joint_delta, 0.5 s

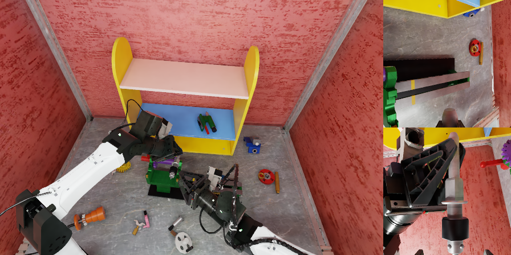R joints 51 64 31 33 1 97, 246 -7 279, 65 76 -2, -10 6 -99, 50. L joints -31 97 94 -45 23 -45, 354 12 269, 32 -65 -69, -5 -74 67, 12. Camera -60 -33 882, 66 0 -75, 4 -100 3

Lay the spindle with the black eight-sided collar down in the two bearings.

R494572524557485503501 L500501501500498501488
